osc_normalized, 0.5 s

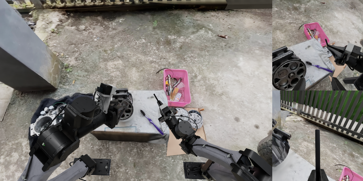R 314 -57 440, 87 50 -2, 49 -83 26, 7. L 231 124 610, 61 -57 -55, -50 -82 29, 41. Camera 50 47 1106, 45 3 -89, 3 -100 -2

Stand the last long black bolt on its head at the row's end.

[-0.339, 0.491, 0.261, 0.093, -0.108, 0.349, 1.00, 0.041, -0.083, -0.055, 0.035, 0.063, -0.033, 0.11]
